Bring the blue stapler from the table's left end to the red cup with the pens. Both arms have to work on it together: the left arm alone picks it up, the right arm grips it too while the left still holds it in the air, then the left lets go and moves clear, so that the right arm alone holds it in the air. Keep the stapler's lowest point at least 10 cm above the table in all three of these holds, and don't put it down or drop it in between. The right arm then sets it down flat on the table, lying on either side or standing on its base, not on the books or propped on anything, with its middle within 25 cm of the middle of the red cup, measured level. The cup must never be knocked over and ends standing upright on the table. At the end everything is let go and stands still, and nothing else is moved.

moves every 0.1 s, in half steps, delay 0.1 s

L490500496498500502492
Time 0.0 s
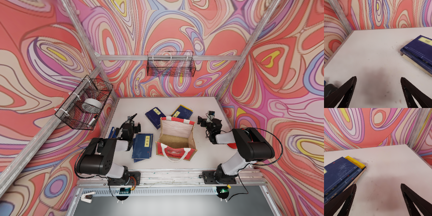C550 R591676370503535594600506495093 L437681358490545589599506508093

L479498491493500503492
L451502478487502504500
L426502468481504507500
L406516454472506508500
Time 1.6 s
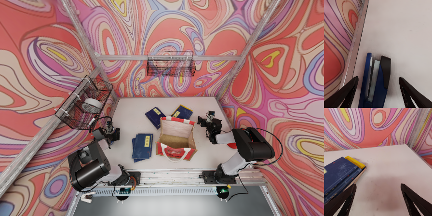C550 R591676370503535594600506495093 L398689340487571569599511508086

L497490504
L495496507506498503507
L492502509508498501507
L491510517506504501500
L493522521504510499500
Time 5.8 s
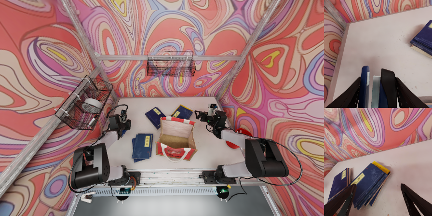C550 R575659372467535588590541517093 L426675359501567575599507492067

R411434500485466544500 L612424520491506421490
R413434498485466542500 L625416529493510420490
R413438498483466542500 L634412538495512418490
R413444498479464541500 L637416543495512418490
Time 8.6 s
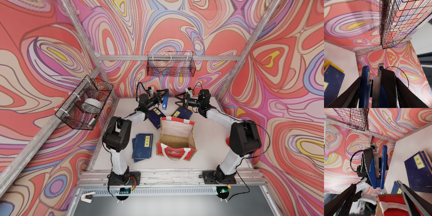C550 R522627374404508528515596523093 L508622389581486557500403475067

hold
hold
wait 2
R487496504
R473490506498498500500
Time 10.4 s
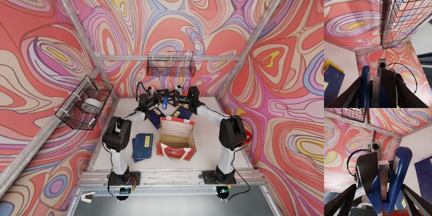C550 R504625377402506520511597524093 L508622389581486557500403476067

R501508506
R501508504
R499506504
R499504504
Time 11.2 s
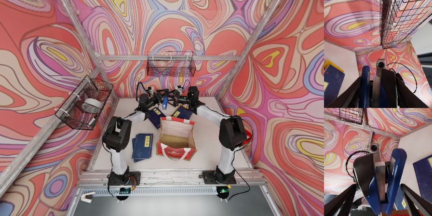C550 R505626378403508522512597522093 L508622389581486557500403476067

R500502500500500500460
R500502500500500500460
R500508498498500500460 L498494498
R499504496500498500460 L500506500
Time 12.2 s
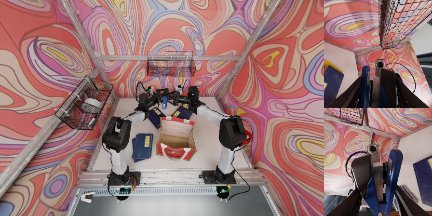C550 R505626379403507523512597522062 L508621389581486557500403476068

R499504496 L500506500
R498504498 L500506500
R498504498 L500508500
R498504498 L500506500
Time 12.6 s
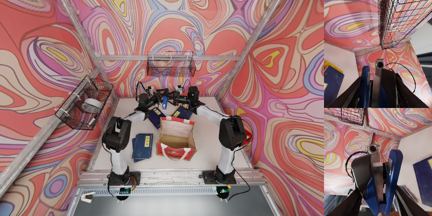C550 R505626379403507523512597523062 L508621389581485557500403475068

R498504498 L500506500
L500506500
L500506500
L500504500
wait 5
L502502500500500502526
L500502500500500502526
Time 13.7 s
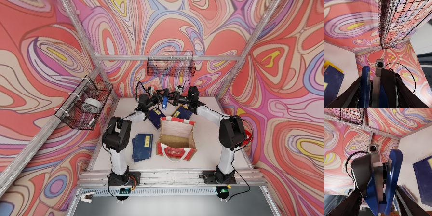C550 R505626379403507523512597522062 L508621389581485557500403475068

L502502500500500502523
R506486503
R511478508508504503490
R509478508508502503490
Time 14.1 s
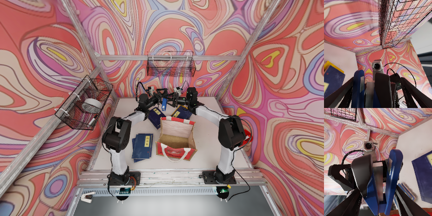C550 R503629377403510521514597519062 L508622389581486557501403474092

R505478505508502503490 L487504492
R506478503508502503490 L474506484498498500500
R506478503508502503490 L443512462498494500500
R506480503508502503490 L422510447500492498500
R518484501506504499490 L400504443503488496500
R531488497505506495490 L398498445507486497500
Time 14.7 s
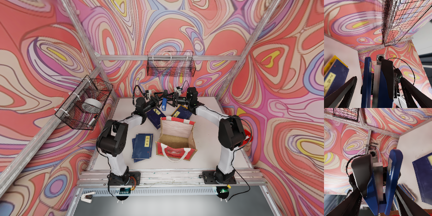C550 R503628378403509521513597520062 L501626381580489559503403478092

R567502489505510481490 L419496452507490495500
R599512480505514468490 L437498461505492497500
R630526473507516455490 L463498480
R647544471507516446490 L479500491
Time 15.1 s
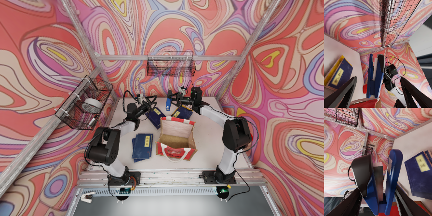C550 R514629378405516527522595522062 L489625374577487563504403475092

R651572466502514438490 L488500498
R652598462495510430490 L490504500
R649612457488506425490 L489504502
R649608453486502425490 L489504502
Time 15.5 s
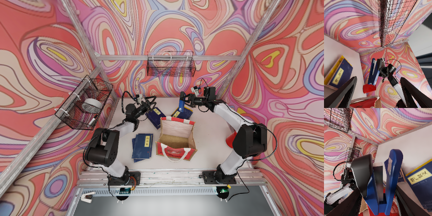C550 R539635377416539538550584523062 L488625373577486563504403474092

R650592452488496425490 L491504503
R650588452486492425490 L494504501
R650592452482488424490 L498502502
R648600451476486425490
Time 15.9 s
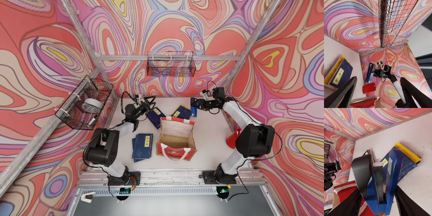C550 R564647375437566541577561520062 L487625373576486563503403475092

R648612449467482428490
R648612447463480429490
R648610447460478433490
R646606447460476435490
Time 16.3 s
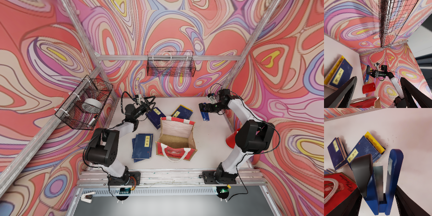C550 R588661372463587533593532520062 L487625373576486563503403475092

R643606446457472438490
R640608448453470442490
R624610449455472452490
R609608451458476461490
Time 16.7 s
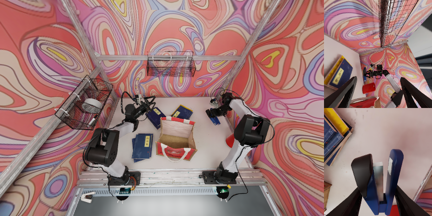C550 R611676370489598518596506526062 L487625373576486563503403475092

R578594454468482474490
R555582460476486486490
R528570464481490495490
R512564463482494499490
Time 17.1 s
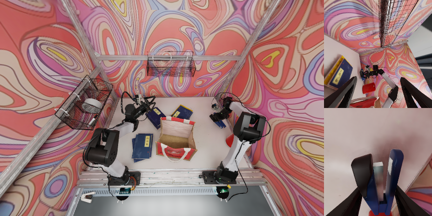C550 R624689369502600510594494533062 L487625373576486563503403475092

R500556462482496501490
R494548461481498503490
R492536462481498503490
R492530460479500505490
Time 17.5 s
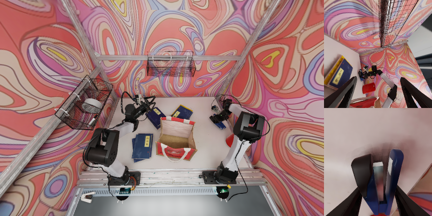C550 R626693369504599510594493535062 L487625373576486563503403475092

R491528458479500505490
R491528456477500504490
R491526456479500505490
R491528456477500504490
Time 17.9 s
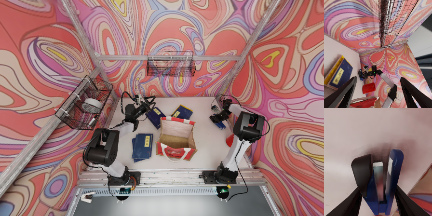C550 R626694369504599511593492535062 L487625373576486563503403475092

R491524458479500505490
R490522462481500505490
R489518468485500506490
R490514476489500506490
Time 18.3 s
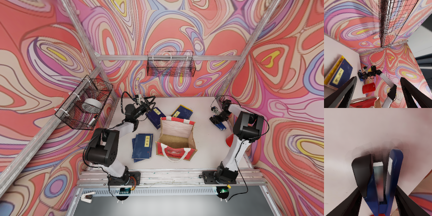C550 R626695367504600507593493535062 L487625373576486563503403475092

R489512478489500504490
R489512478489500504490
R491512478489500504490
R491512478491500505490
R491512480491500505490
R491512480491500505490
R491512480491500505490
R491512480491500505490
R491512480491500505490
R491512480491500505490
R491512480491500505490
R496506489496500501532
R500500498500500500532
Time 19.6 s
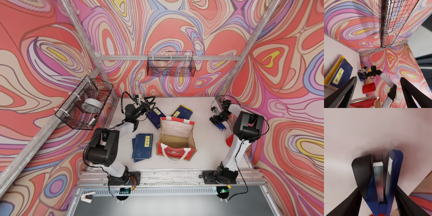C550 R626695366504600506593494535064 L487625373576486564503403475092

R502496498500500500528
R509476522511500496500
R510462528513500494500
R511448532515500494500
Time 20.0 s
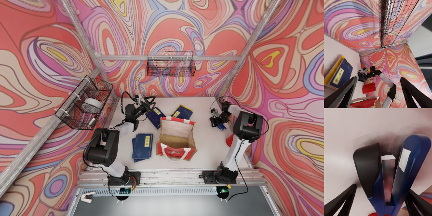C550 R625698362502600498594499535093 L487625373576486564503403475092

R512426536517500493500
R513404543520500491500
R513386543522500491500
R512374538522500491500
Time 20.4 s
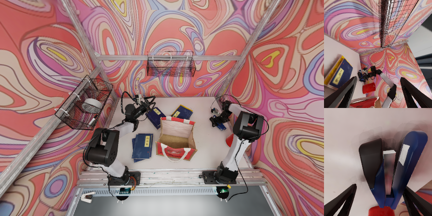C550 R625694361500600495594501535093 L487625373576486563503403475092

R511380534522500491500
R509386532524500492500
R509406532524500490500
R509422532524500490500
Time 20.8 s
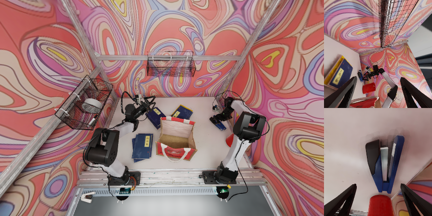C550 R625685361500600494594502535093 L487625373576486563503403475092

R510434536526500490500
R512436540526500490500
R513436543528500488500
R513436543528500488500
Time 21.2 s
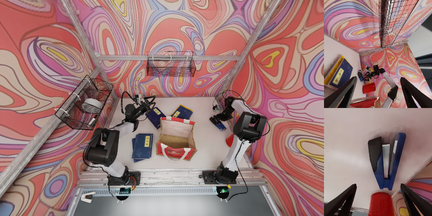C550 R625684360500600493594503535093 L487625373576486563503403475092

R512442540526500490500
R511456534522500491500
R507480521511500494500
R503502509
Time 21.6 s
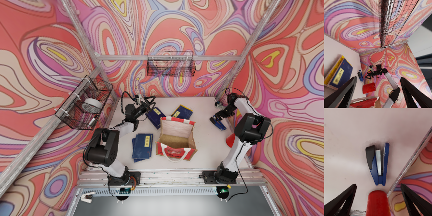C550 R626675365504600505593495535093 L487625373576486564503403475092

R502510502
R500510500
R500510500
R500510500
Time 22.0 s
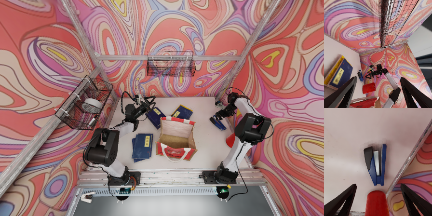C550 R627675366505600506594493535093 L487625373576486564503403475092

R498510498
R498510498
R498510498
R498510498
R498508498
R498506500
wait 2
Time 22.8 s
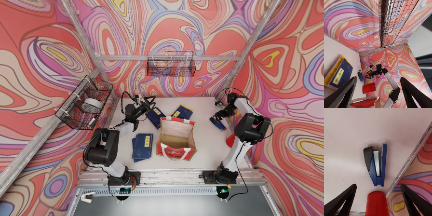C550 R627676366505600505594494535093 L487625373576486564503403475092

hold
hold
hold
hold
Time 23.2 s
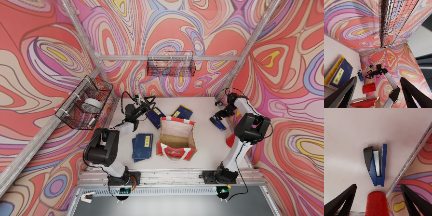C550 R627676366505600505594494535093 L487625373576486564503403475092

hold
hold
hold
hold
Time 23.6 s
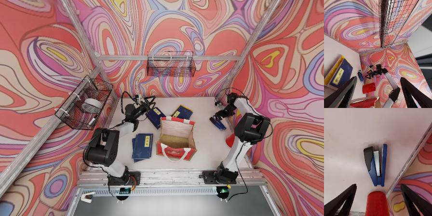C550 R627676366505600505594494535093 L487625373576486564503403475092

hold
hold
hold
hold
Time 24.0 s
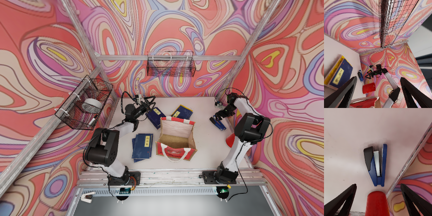C550 R627676366505600505594494535093 L487625373576486564503403475092

done
